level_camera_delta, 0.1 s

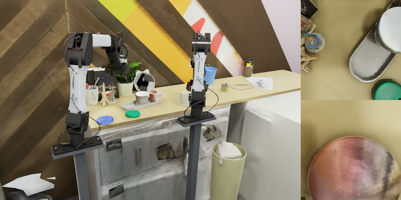R 313 535 1522, 10 96 25, 94 -1 -33, 91. L -170 366 1305, 14 89 43, 95 0 -32, 91. Camera 555, 0 36 93, 100 0 0

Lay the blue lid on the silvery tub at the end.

R506498514502501499501 L500500500500500500501
